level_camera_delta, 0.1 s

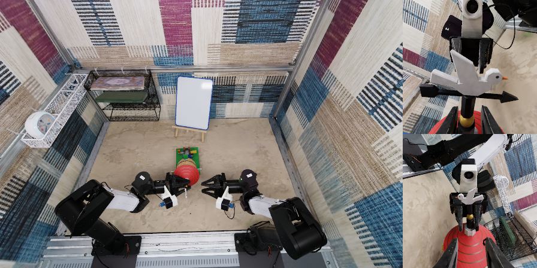R 6 726 288, -100 0 -3, -1 -89 45, 30. L -67 740 309, 100 0 8, 4 88 -47, 28. Camera 902, -1 78 62, 100 1 0

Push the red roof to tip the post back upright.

R500500500500500500499 L504499502501501500499
